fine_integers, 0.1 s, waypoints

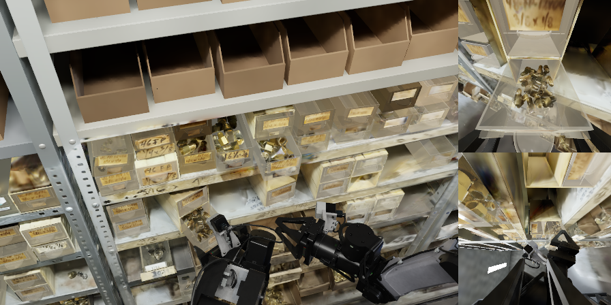R 322 -1 121, 74 67 -5, -4 -3 -100, 36. L 389 147 22, 87 34 -36, 38 -92 3, 91. Camera -183 255 979, 65 -17 -74, -25 -97 0
32222,-142,12110,-15190,6765,-6365,3574,38900,14655,2179,-23884,-4998,-16571,9144

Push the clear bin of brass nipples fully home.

32216,-162,12179,-15178,6759,-6448,3606,38744,14747,1976,-23981,-4921,-16444,9200
